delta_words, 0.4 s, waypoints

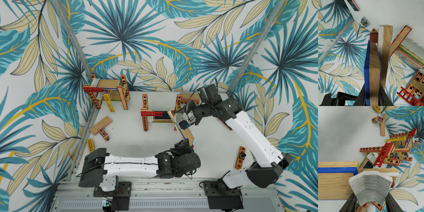R 117 566 390, -66 70 27, -50 -68 53, 43. L 147 653 294, 37 36 85, -78 62 7, 16. Camera 896, 1 78 62, 100 -2 0

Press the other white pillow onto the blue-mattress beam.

R left 11 down 18 near 5 tipnear 4 ccw 2 tipright 1 close 43 L right 17 up 18 near 12 tipaway 2 cw 5 tipright 1 close 16
